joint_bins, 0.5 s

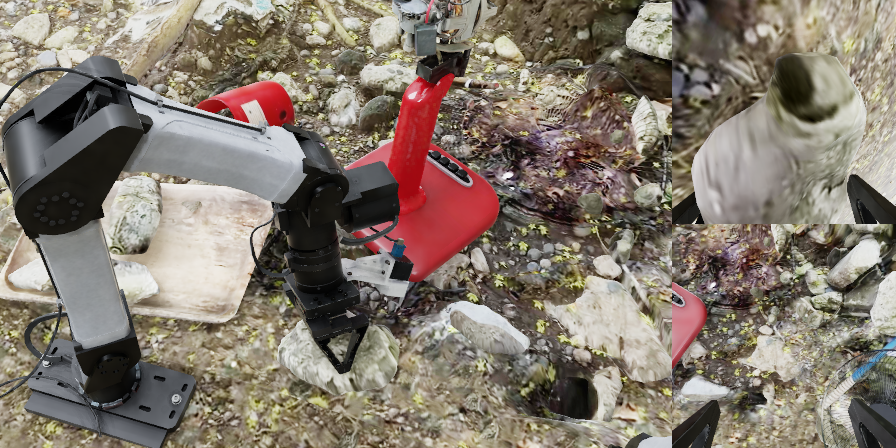R joints -12 76 97 -83 -7 -12, 278 -343 293, 48 2 -88, 1 -100 -1, 95. L joints -50 95 57 -56 27 3, 108 52 46, -39 -24 -89, -70 -56 45, 89. Camera -262 -64 779, 59 17 -79, 28 -96 0

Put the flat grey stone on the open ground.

128 128 128 128 128 128 255 127 125 128 130 121 128 255
